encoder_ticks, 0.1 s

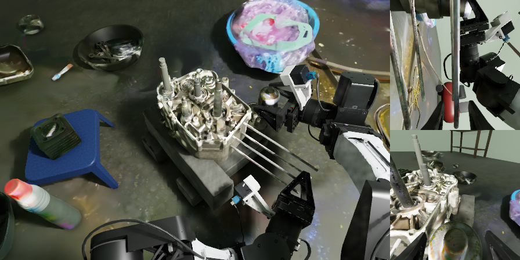R joints -11 94 60 11 -67 -25, 428 -115 258, 54 83 -16, 84 -54 6, 77. L joints -75 102 35 78 -48 -80, 228 -173 225, 89 -44 12, -13 1 99, 33. Camera -15 -7 738, 58 10 -81, 6 -99 -8
1921,3116,2730,2169,1291,1764,77,1195,3211,2443,2935,1501,1139,33

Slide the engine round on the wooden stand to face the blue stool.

1921,3117,2726,2175,1292,1769,78,1198,3211,2443,2935,1505,1140,34
